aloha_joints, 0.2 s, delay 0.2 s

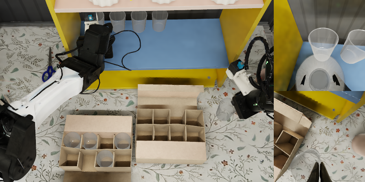R joints -9 83 68 -54 -15 -31, 330 -302 154, 37 22 -90, 45 -89 -3, 4. L joints -26 119 91 -6 -28 -16, 553 119 175, 87 9 -48, 10 -100 -1, 45. Camera 2 -8 869, 46 0 -89, -1 -100 0
[-0.458, 2.082, 1.591, -0.105, -0.489, -0.286, 0.49, -0.159, 1.451, 1.181, -0.934, -0.261, -0.538, 0.04]

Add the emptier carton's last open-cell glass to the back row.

[-0.458, 2.082, 1.589, -0.105, -0.488, -0.285, 0.43, -0.186, 1.460, 0.900, -0.528, -0.271, -0.527, 0.00]
